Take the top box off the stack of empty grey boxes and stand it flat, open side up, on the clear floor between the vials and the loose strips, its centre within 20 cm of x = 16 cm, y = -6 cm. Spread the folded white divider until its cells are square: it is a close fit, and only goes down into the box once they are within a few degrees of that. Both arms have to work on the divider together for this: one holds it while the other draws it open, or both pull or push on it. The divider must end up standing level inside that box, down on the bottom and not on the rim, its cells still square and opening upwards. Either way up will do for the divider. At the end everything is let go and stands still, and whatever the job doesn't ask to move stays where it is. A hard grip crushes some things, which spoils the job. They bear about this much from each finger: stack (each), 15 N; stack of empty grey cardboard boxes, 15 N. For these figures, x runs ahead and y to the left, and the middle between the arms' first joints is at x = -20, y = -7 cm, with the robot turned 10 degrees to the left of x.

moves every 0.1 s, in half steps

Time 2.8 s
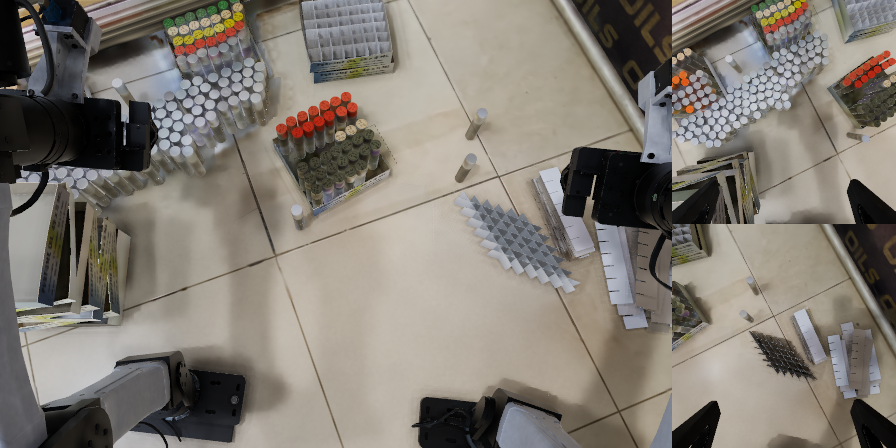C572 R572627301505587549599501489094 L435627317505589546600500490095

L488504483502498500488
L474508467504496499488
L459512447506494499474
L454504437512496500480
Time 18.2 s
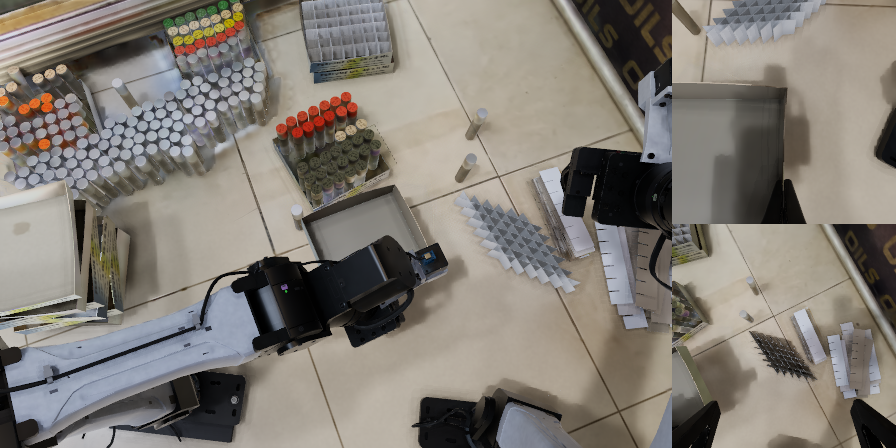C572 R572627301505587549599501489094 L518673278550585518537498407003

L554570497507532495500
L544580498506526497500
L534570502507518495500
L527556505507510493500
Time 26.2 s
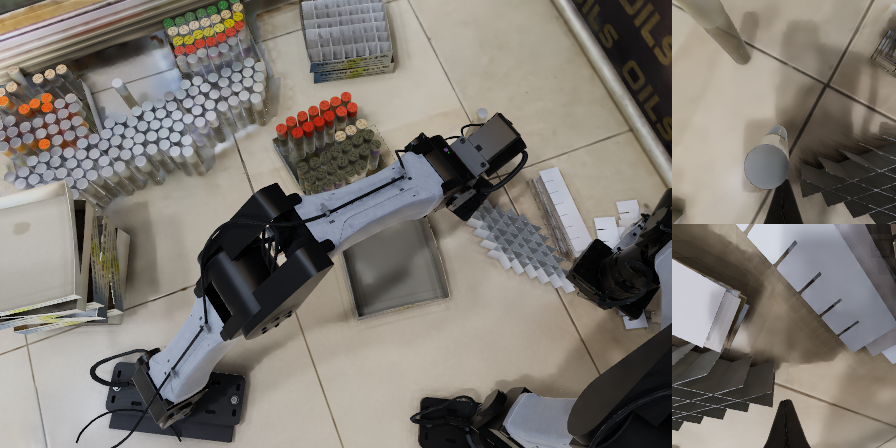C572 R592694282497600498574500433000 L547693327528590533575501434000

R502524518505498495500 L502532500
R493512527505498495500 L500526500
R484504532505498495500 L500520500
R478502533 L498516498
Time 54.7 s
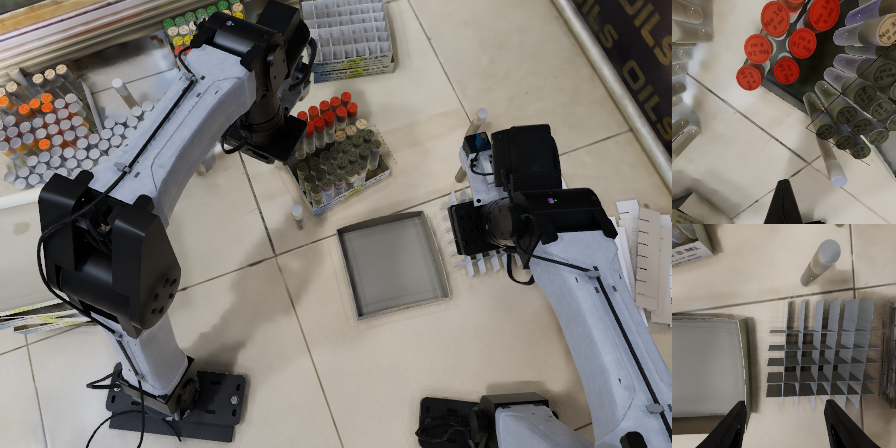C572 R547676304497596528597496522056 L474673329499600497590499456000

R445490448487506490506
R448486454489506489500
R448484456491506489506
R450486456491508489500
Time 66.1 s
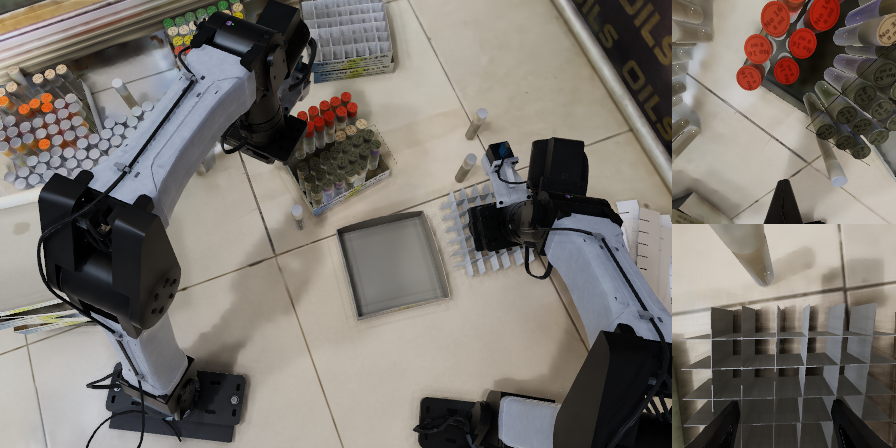C572 R560694311492595530598502521067 L474673329499600497590499456000

R501504496
R503504496
R503504496498500498490
R503504496498500498490
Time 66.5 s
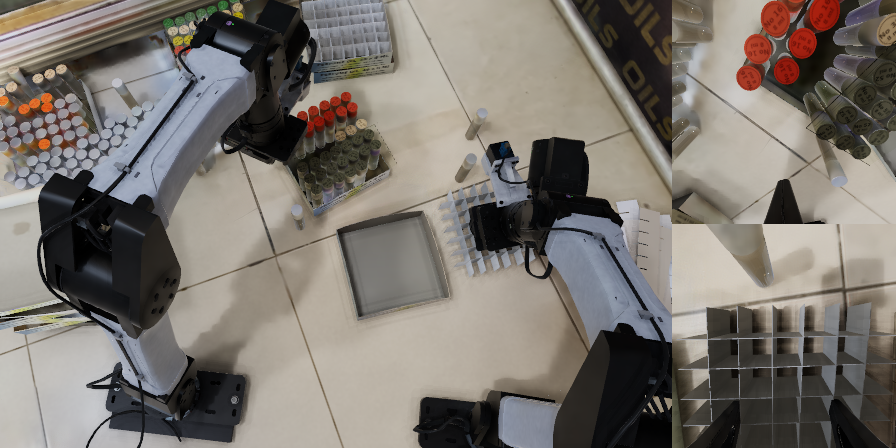C572 R560694311492595530598502521064 L474673329499600497590499456000

R501504494498500498493
R501504494498500498493
R501504494498500498493
R503504494
R501504494
R501504494
R501504494
R501504494
R501504494
R501504494
R501504494
R499504494
R499502494
R499502494
R501504494
R501502494
R499498494
R499492494
R499486494
R501480494
R501472496
R501464494
R501456494
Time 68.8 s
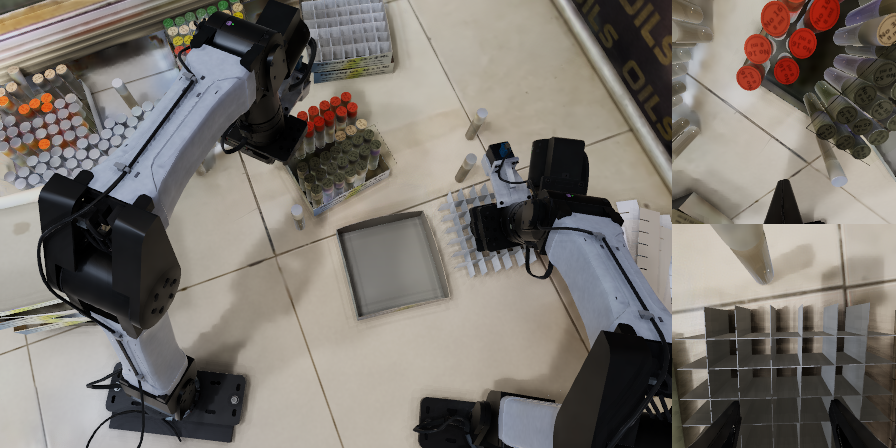C572 R560694310492596528598502521063 L474673329499600497590499456000

R499450496500500500504
R500444502
R501438508506500499490
R502434514510500499490
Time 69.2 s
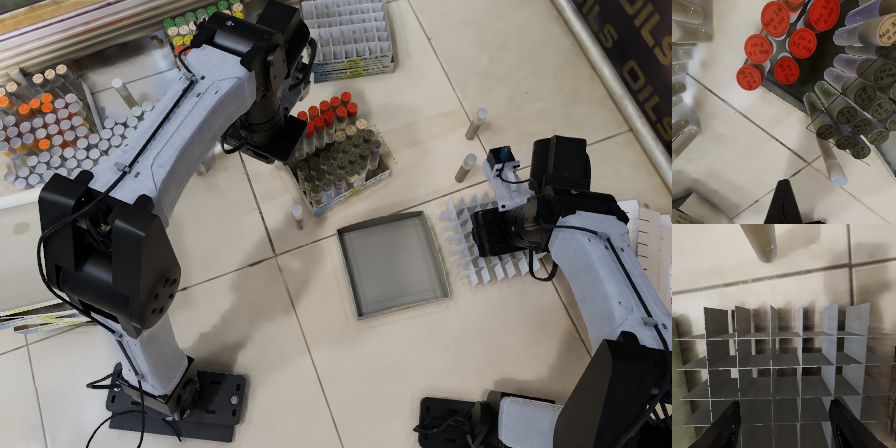C572 R560692307493597523598503521063 L474673329499600497590499456000

R502430518514500498504
R500430518514498500500
R500430518514498500500
R500434518512500500500
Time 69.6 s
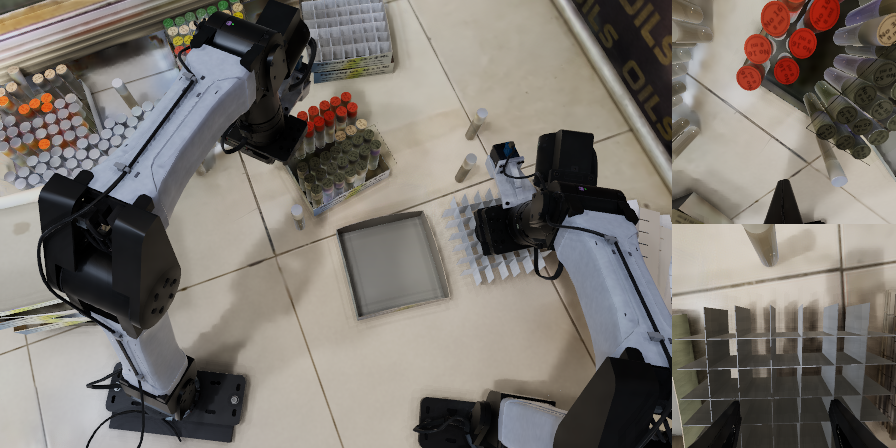C572 R561688307493597523598502521063 L474673329499600497590499456000

R502436518512500500500
R502444518514500500500
R500450518514500500500
R501454520514500500500
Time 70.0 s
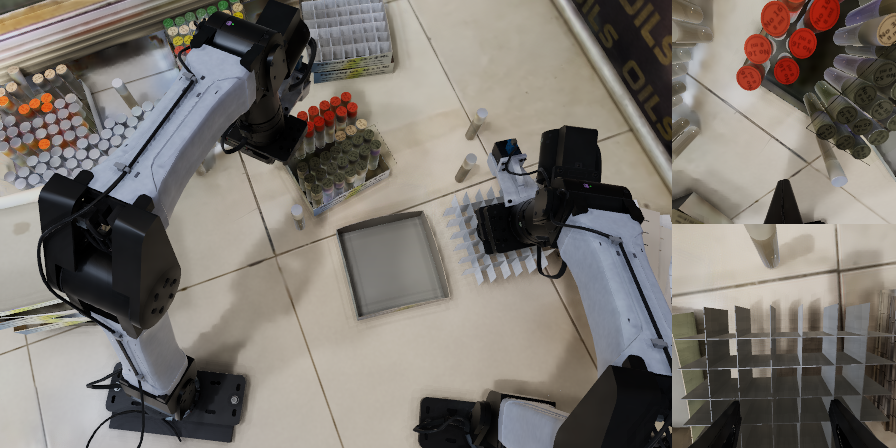C572 R560686306493597522598502521063 L474673329499600497590499456000

R501454520514500500500
R503456522514500500500
R503454524516500500490
R501460522514500500504
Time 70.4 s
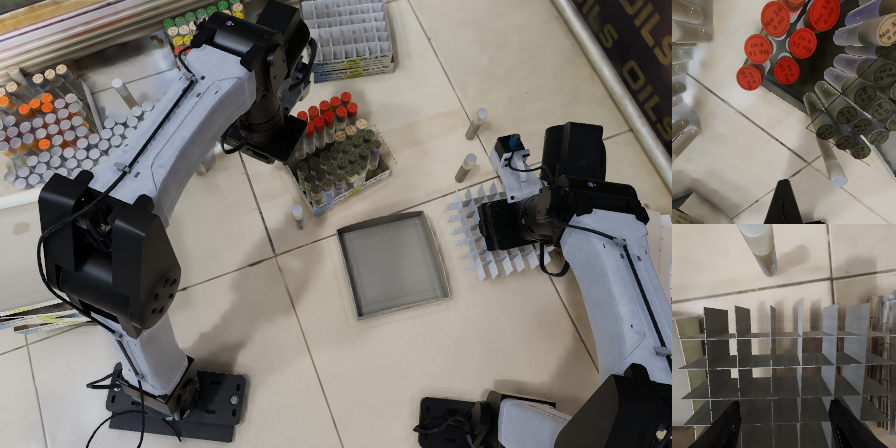C572 R561682308494596526598501521063 L474673329499600497590499456000

R500474512508500501500
R499492504
hold
R498504498
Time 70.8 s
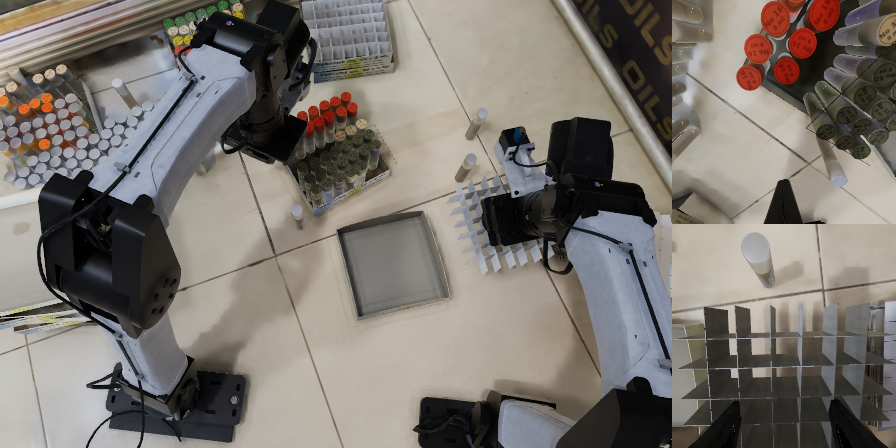C572 R561680309494596528598500521063 L474673329499600497590499456000

hold
hold
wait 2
R490502497
R481500492498500498500
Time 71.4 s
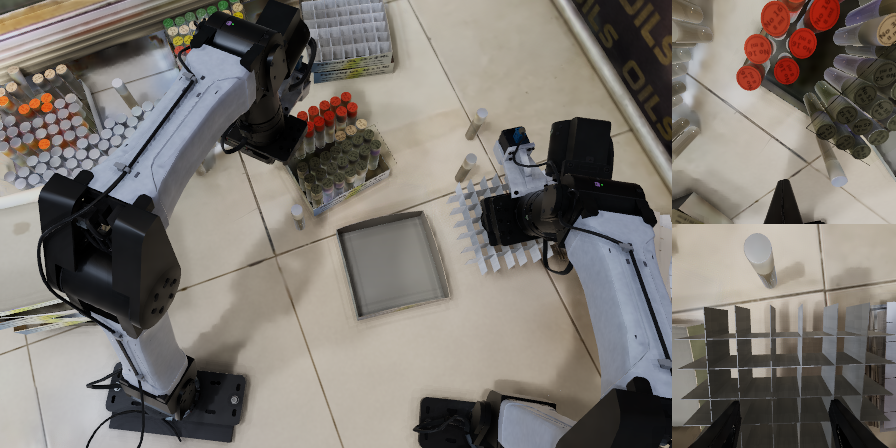C572 R561680309493596528598501521063 L474673329499600497590499456000

R472498487
R467496482498500496500
R467496480497502494500
R471498475497504492490
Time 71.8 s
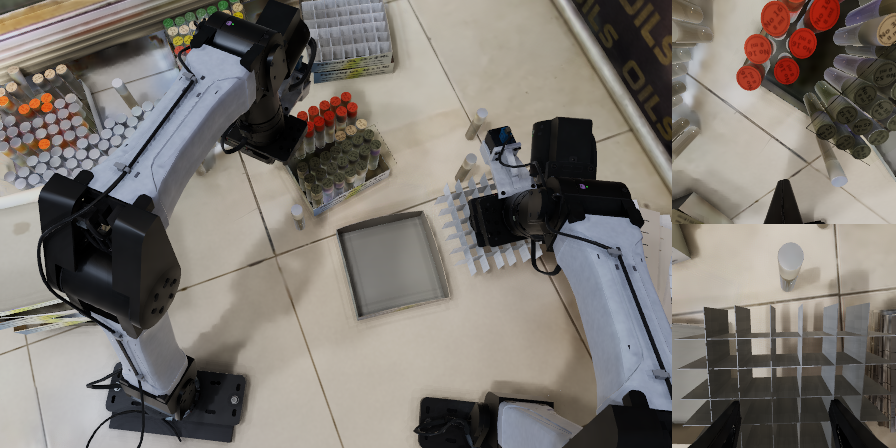C572 R555678308492595529597501523063 L474673329499600497590499456000

R472502473495504493504
R474506471493504493500
R476504471493506493500
R476506471493506491490
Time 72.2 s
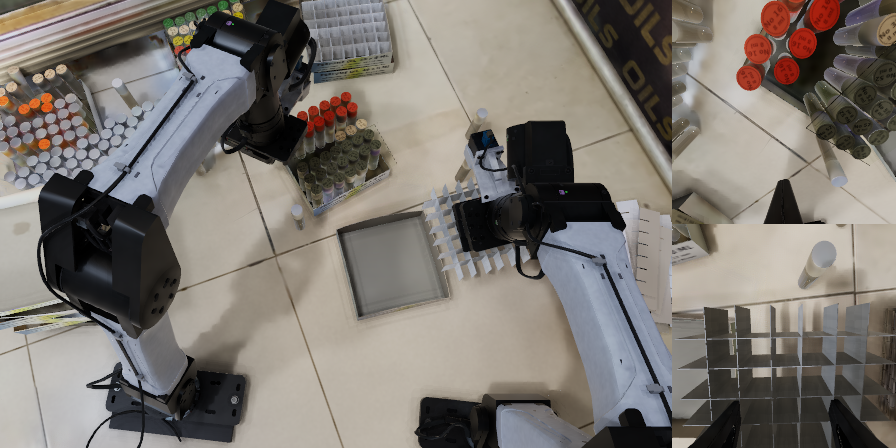C572 R550678306494596527597499524063 L474673329499600497590499456000

R476504471495506491490
R476504471495506491504
R478504472495506491500
R478504472495506491500
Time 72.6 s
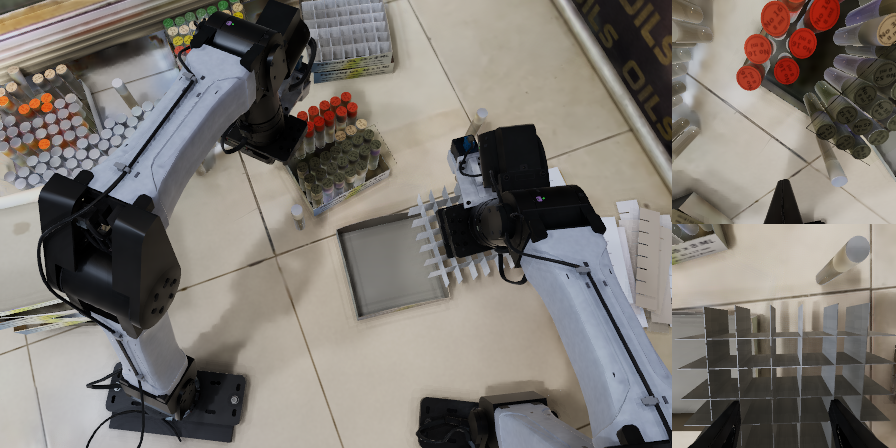C572 R545677304495596526597498525063 L474673329499600497590499456000

R478504472495506491500
R479502474495506493500
R481500476497506492500
R481498478497506490500
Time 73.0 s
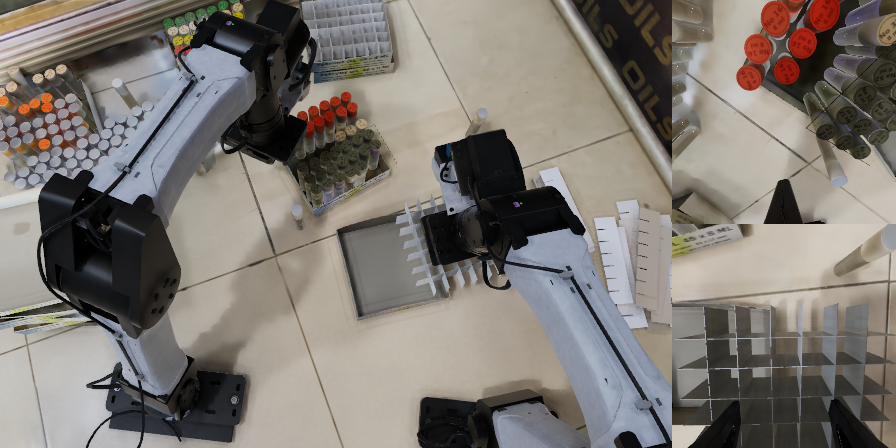C572 R540677301497597523597497525063 L474673329499600497590499456000

R479496478499506490500
R479494480499506490500
R480492482499506490500
R480490486501506492500
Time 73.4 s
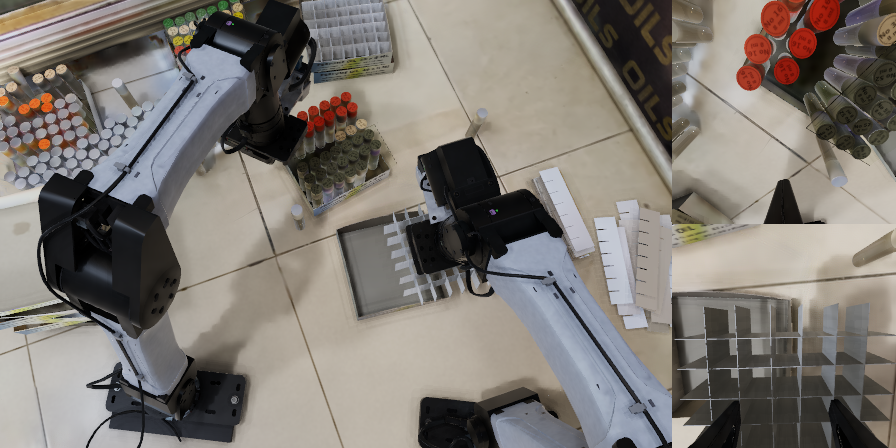C572 R535677298499598521596495526063 L474673329499600497590499456000

R478488489501506492500
R480490486501506490500
R478490487501506490500
R480494486499506490500
